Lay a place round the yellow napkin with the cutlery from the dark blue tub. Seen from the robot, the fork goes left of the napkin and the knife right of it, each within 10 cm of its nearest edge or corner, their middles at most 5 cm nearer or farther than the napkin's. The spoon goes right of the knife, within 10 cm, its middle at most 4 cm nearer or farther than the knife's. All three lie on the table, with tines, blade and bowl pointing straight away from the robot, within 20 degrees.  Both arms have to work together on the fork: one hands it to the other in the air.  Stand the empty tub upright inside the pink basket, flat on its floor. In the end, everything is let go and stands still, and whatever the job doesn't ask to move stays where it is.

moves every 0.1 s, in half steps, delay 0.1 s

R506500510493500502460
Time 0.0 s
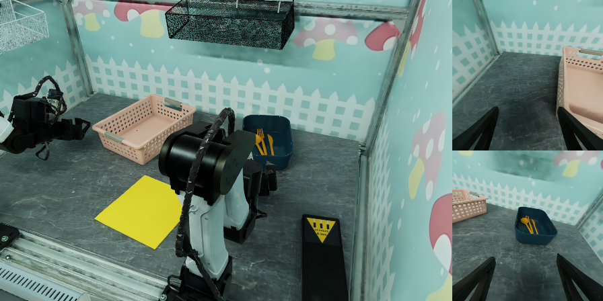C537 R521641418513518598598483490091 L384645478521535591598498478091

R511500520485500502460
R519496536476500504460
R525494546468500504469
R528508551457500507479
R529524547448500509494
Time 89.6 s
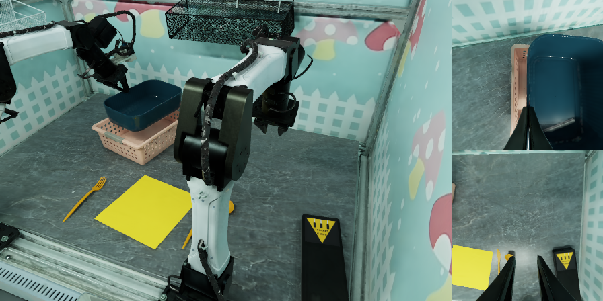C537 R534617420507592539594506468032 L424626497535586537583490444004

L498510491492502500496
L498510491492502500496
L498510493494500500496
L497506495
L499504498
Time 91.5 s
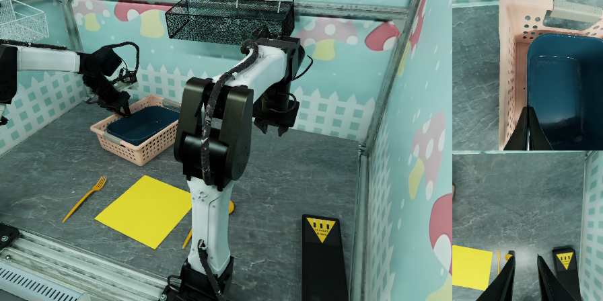C537 R534618420507592538594506468032 L423650495535588531583487446004

L509502513513498491496
L504506507510498494496
L499508502505498497496
L499510498
L499510498
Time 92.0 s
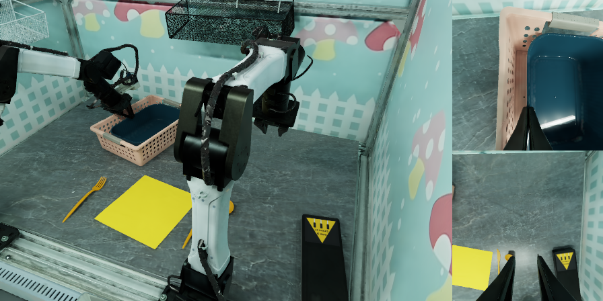C537 R534618420507592538594506468032 L424651497538585535582486445004

L499510498
L499510498
L499510498
L499510498502500501514
L499510498502500501507
L499510498
hold
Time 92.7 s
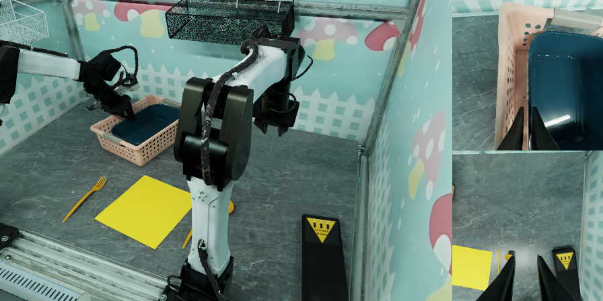C537 R534618420507592538594506468032 L424653497538586535582485445011

L501494502
L501494502
L500496500
L500468500
L498440499
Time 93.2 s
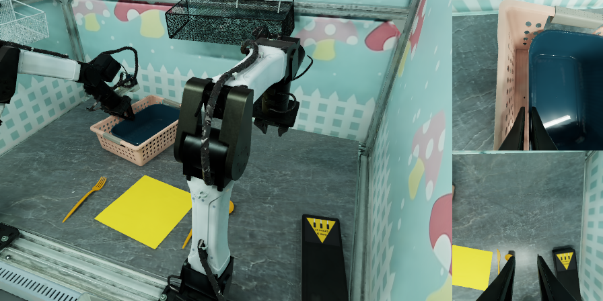C537 R534618420507592538594506468032 L424653497539585536582486445011

L497398497
L497362497
L480356468
L461366438
L447398413495498505529
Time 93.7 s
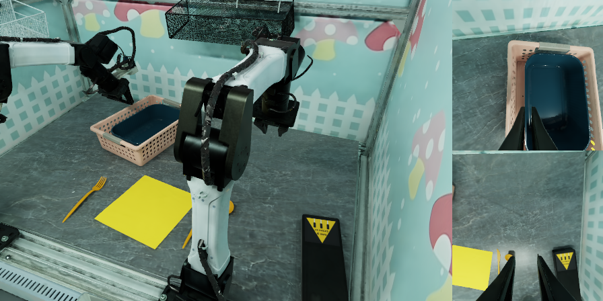C537 R534618420507592538594506468032 L424632496540583538582486445011

L443426410494498507529
L457468435492498508515
L473496462490500508500
L484508481492500506500
L489512487492500506500
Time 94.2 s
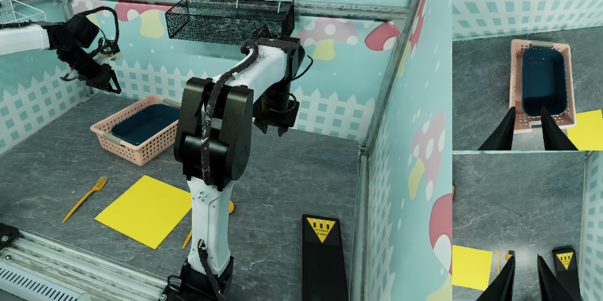C537 R534618420507592538594506468032 L418621487540583538582486445039

L490510491495500505500
L490508491495500505500
L491506494
L493504496
L496502499
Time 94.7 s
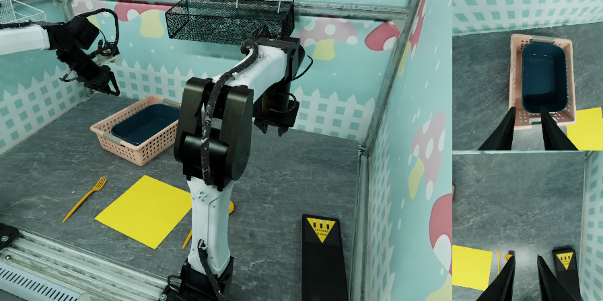C537 R534618420507592538594506468032 L417623485538585536583486445039

hold
hold
L499498504
hold
hold
hold
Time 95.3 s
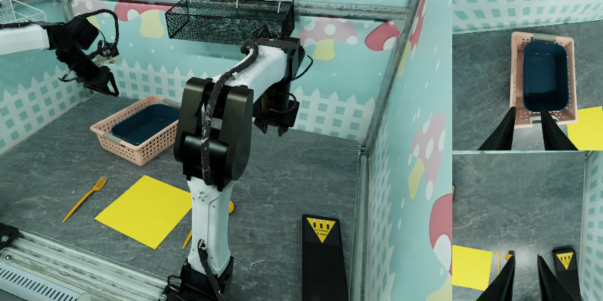C537 R534618420507592538594506468032 L416623485537585536583487445039

hold
hold
hold
hold
hold
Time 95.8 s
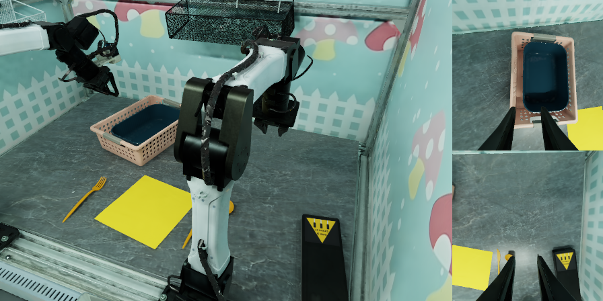C537 R534618420507592538594506468032 L416623485537585536583487445039

hold
hold
hold
hold
hold
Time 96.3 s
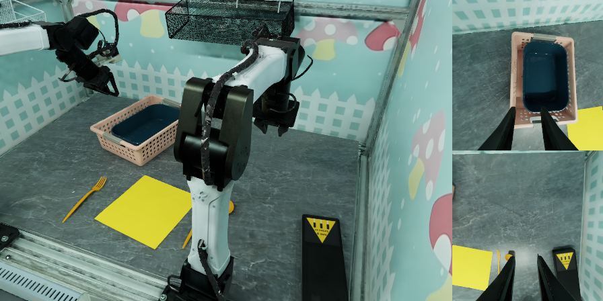C537 R534618420507592538594506468032 L416623485538585536583487445039

done
